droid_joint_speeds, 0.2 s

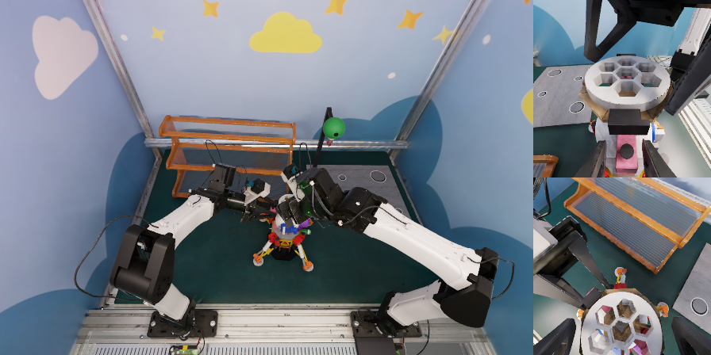R joints 52 81 84 -47 11 12, 269 -12 279, 57 41 -71, 58 -81 1, 88. L joints -19 90 60 -17 69 44, 276 40 227, -9 -96 -26, -100 9 0, 34. Camera -138 74 882, 64 -2 -77, 0 -100 2

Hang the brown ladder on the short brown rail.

[0.03, -0.07, 0.10, -0.26, 0.06, 0.07, 0.05, 0.08, 0.03, 0.09, -0.44, 0.09, 0.32, 0.62]
